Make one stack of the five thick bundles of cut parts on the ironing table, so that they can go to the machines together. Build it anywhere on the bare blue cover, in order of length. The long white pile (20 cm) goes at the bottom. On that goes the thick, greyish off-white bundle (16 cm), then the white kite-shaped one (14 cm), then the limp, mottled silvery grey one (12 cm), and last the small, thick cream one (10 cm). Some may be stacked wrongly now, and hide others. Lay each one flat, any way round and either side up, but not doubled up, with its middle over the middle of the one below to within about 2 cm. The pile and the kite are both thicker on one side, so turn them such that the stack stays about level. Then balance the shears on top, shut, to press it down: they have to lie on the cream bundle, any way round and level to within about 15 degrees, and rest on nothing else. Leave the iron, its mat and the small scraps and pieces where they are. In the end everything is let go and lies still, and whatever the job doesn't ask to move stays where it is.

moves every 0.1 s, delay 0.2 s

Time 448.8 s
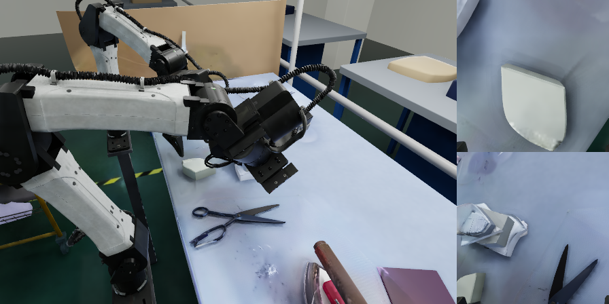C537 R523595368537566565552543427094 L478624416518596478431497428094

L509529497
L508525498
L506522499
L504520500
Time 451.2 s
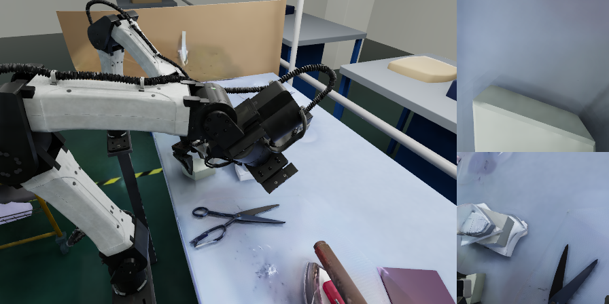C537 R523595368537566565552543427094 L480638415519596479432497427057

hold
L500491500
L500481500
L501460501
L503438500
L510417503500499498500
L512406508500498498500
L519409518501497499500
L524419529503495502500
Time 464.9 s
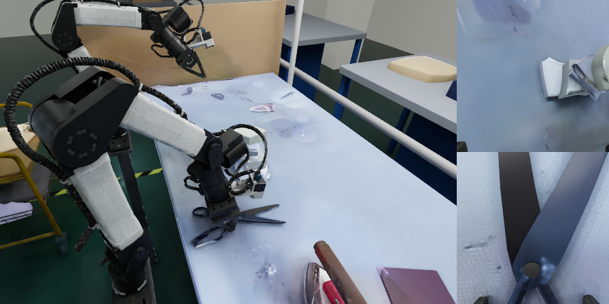C537 R501645368525597505521499402064 L483588484572563471501458409094

R502500502501500500460
R501500501501500500475
R500500500500500500482
R500500500500500500483
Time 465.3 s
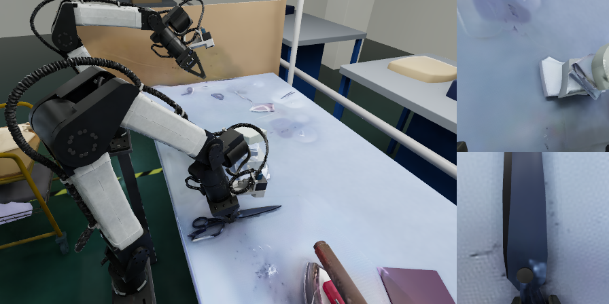C537 R502645369526596506520500402018 L483588484571564471501457410094

R500500500500500500483
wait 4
R500490500
R500480500
R500457502
R502434505501501499490
R504414516503502497490
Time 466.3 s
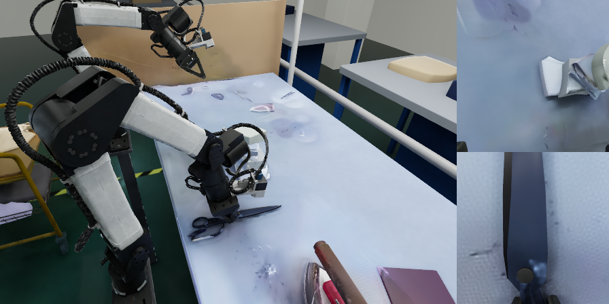C537 R502644368524597504520499402018 L483588484571564471501457410094

R504405525505504496490
R500413536504505497490
R495424542502506499490
R495444551499507500490
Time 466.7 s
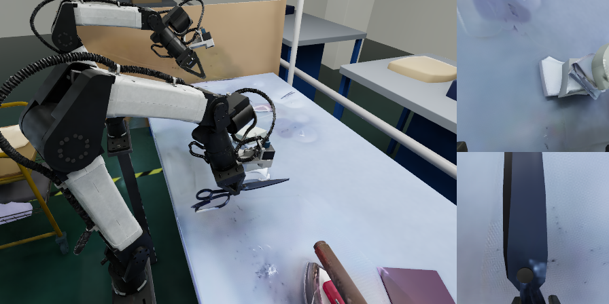C537 R506618378529595510518505402018 L483588484571564471501457410094

R498456556498509500490
R501467562499511498490
R504470565501512496490
R505479564502512495490
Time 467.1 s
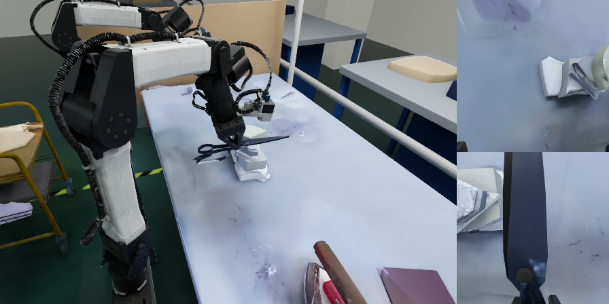C537 R507605401527596511515507401018 L483588484571564471501457410094

R505486561502512495490
R504494544501510495490
R502499531501509495490
R501495511500507495490
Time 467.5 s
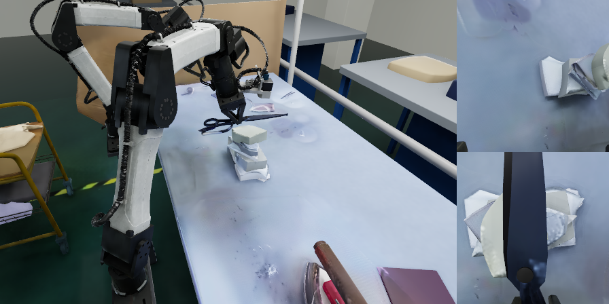C537 R510604425530595513507511401018 L483588484571564471502457410094

R501488501500505495490
R501482498500503495490
R501481498501502495490
R501482499501501495490
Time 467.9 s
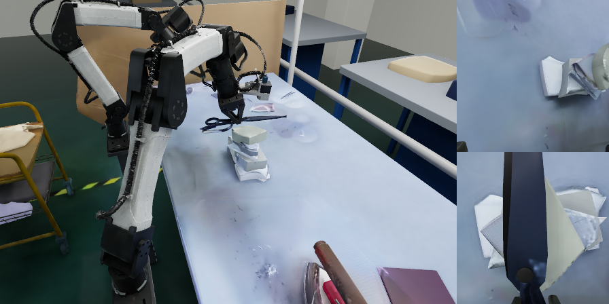C537 R509607428529595510502509400018 L483588484571564471502457410094

R501485498500501495490
R500486499500501495490
R500489499501500496490
R499494499
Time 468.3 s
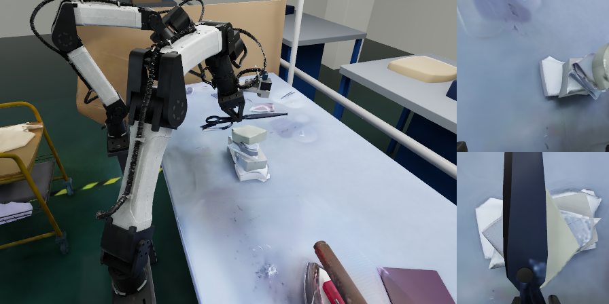C537 R510605428532594510501510400018 L483588484571564471502457410094

R500496498
R500497498
R500497498
R499497498
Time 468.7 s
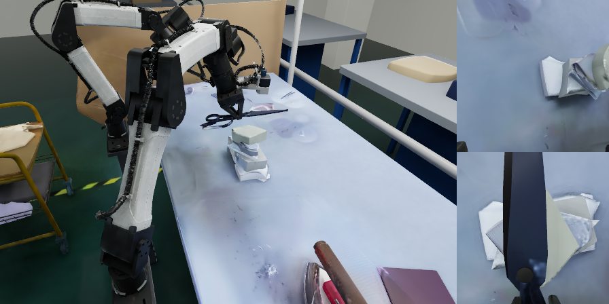C537 R510604428534594509502509400018 L483588484571564471502457410094

R499497499
R500496499
R500494500
R500495500
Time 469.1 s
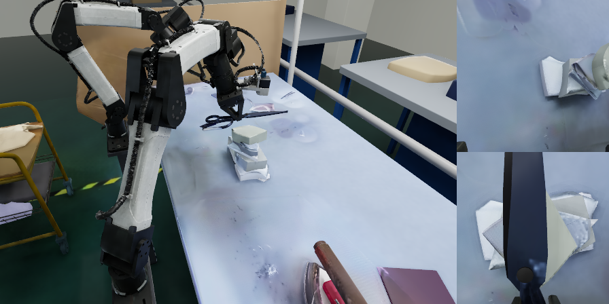C537 R510605428533594508502508400018 L483588484571564471502457410094

R500496501
R501498501
R501500502
R501501502
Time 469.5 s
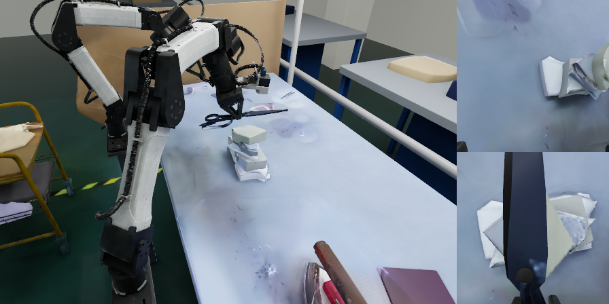C537 R510603427534594509502509400018 L483588484571564471502457410094

R501501502
R501501502
hold
hold
hold
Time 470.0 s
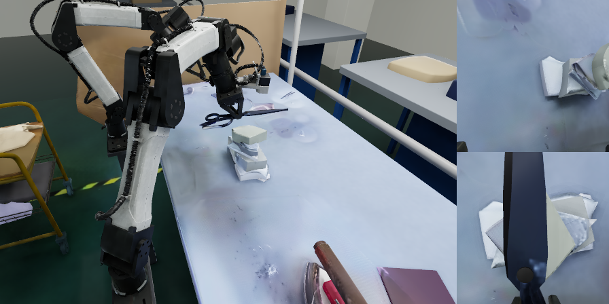C537 R510603428534593510502510401018 L483588484571564471502457410094

R508508502496500502490
R517515504493500504490
R517523505492500505490
R514536500489500506490
R505542492488500507490
R500536494491499506490
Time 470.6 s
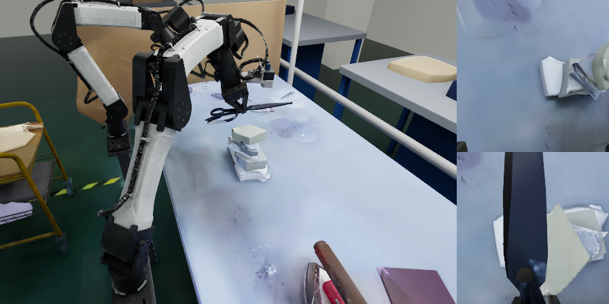C537 R515603431535593511501511401018 L483588484571564471502457410094

R499530496493499505490
R500526498495499504490
R501518501497499503490
R501517500498499503490
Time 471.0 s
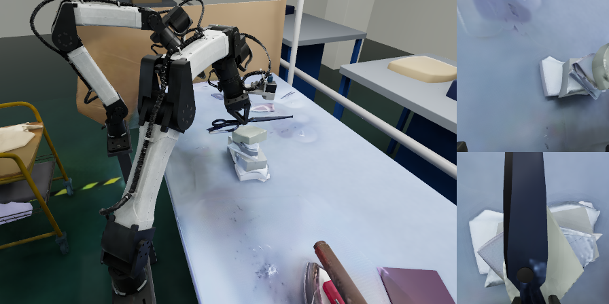C537 R514609429532595504501504400018 L483588484571564471502457410094

R500514500498499503490
R500514499497499503490
R500509499498499503490
R500509499498500503490
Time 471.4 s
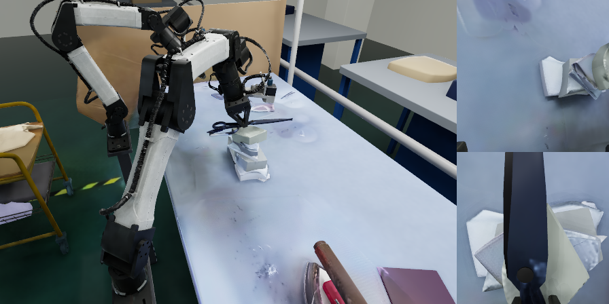C537 R514611429532595504501504400018 L483588484571564471502457410094

R500509499498500503490
R500508499
R500508499498500502521
R500507500498500502521
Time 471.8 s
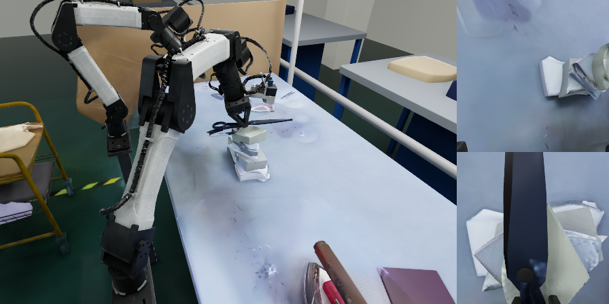C537 R514611429531595504502504400018 L483588484571564471502457410094

R499506500498500501517
R499507499
R498510497497500502500
R498509498497500502500
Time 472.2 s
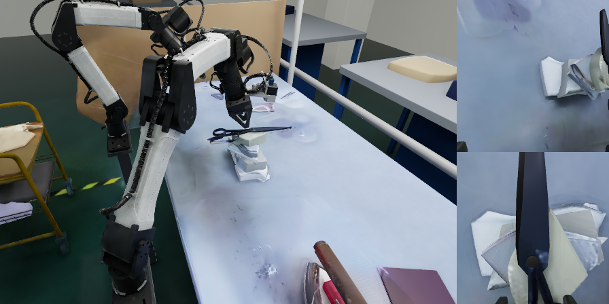C537 R515611430531595505502505400038 L483588484571564471502457410094

R498506498
R498503498
R498500498
R498498498
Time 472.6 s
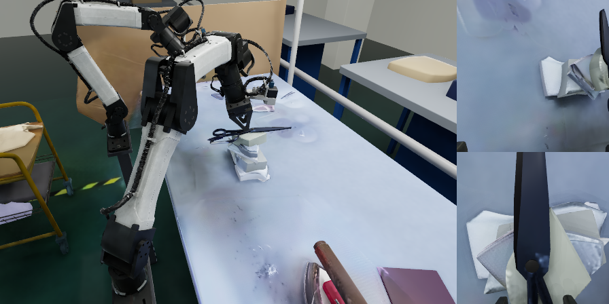C537 R515614430530595504502503400038 L483588484571564471502457410094

R499498498
R499498499
R499498500
R500498500
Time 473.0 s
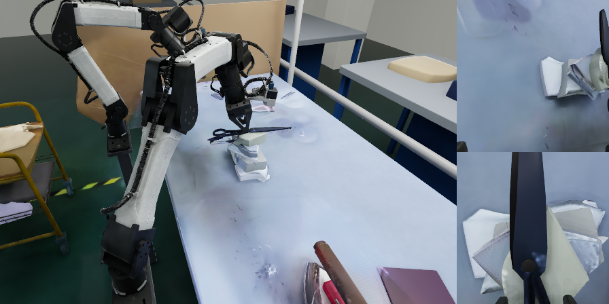C537 R515614429530595503502502400038 L483588484571564471502457410094

R500498500
R500498501
R500498500
R500498500
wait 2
R499489500
R498479499
R498467496508498496500
R497466490512495493500
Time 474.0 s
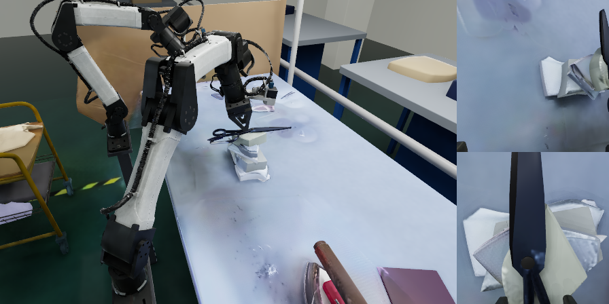C537 R515611430530595504502504400038 L483588484571564471502457410094

R500467469516490491519
R509452462525486487519
R518449454529484484533
R523454454529482482524
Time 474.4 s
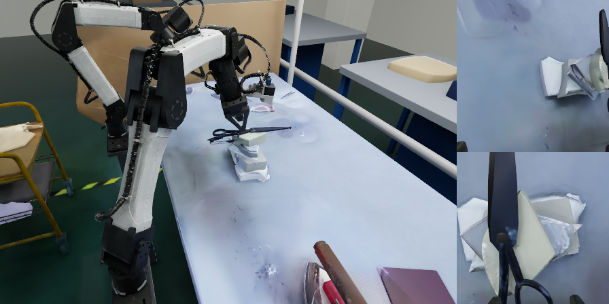C537 R511605417530595511508508401056 L483588484571564471502457410094

R521469455526480482526
R518479455522478482514
R516483454521477481508
R515481453521476479500
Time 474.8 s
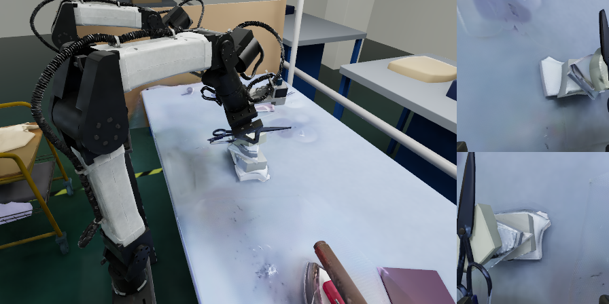C537 R517597393539586534520528406093 L483588484571564471502457410094

R513482456520475478500
R511484459519475478500
R506489474514476485500
R502492485509477491500
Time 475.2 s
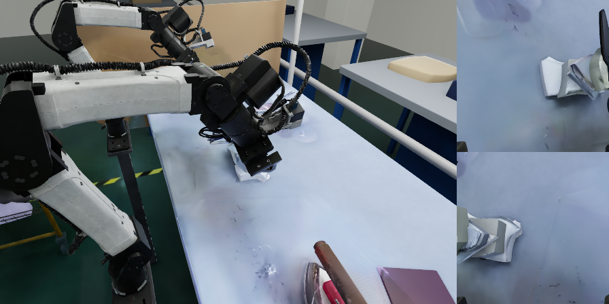C537 R523597371543574551533539414094 L483588484571564471502457410094

R498492501506480494500
R496494509505485496500
R497491510504490495500
R499489508504493495500
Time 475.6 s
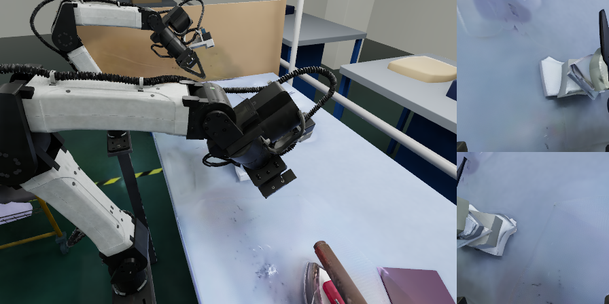C537 R523598366538570560546542422094 L483588484571564471502457410094

R501490507504495495500
R501490506504496496500
R502491505503497496500
R503492503502498496500
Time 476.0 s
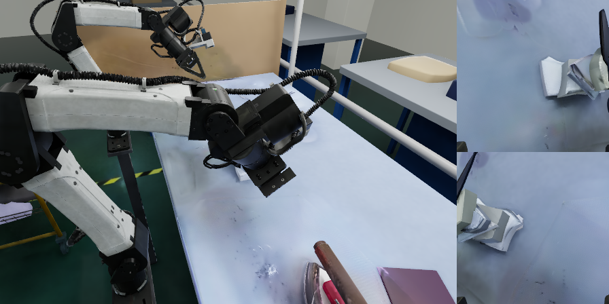C537 R522597367536569563550543425094 L483588484571564471502457410094

R504494502501500497500
R504495501
R504496500
R503497500
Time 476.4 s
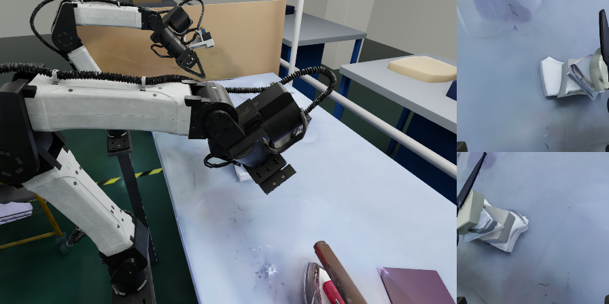C537 R523596368535567565552544427094 L483588484571564471502457410094

R502499500
hold
hold
hold
